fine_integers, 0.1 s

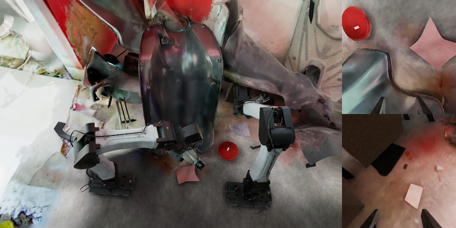R 427 -376 61, 44 -65 -62, -87 -47 -12, 56. L 114 -19 158, 16 -35 -92, -70 62 -35, 40. Camera -198 40 990, 51 2 -86, 8 -100 2
42680,-37576,6078,21510,-13743,11336,5644,11379,-1869,15818,-12139,28253,-6097,3991

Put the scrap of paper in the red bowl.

40845,-37889,4451,20180,-15156,9156,5714,11376,-1857,15800,-12127,28257,-6090,3998
